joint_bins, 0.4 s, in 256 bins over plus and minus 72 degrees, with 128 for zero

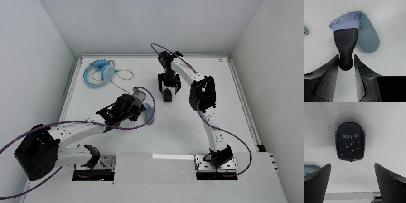R joints 25 145 134 -79 0 25, 402 -87 60, 0 0 -100, 3 -100 0, 78. L joints -43 72 33 -2 -4 -2, 250 92 99, 60 -46 -65, -61 -79 -1, 25. Camera -110 13 856, 49 0 -87, 0 -100 0

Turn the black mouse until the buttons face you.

124 124 124 131 120 133 0 115 142 137 133 120 121 0
